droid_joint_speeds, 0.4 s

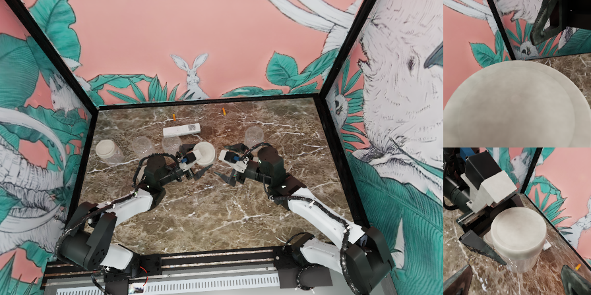R joints 33 67 44 7 -25 -26, 288 -39 253, 50 82 -27, 86 -42 29, 90. L joints -32 89 37 45 32 22, 338 26 202, 50 -86 -11, -84 -45 -31, 84. Camera -82 -28 992, 49 -1 -87, -6 -100 -2

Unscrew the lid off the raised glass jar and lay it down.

[0.05, 0.09, 0.07, 0.03, 0.05, 0.02, 0.00, 0.00, 0.01, 0.01, -0.07, 0.01, 0.01, 0.28]
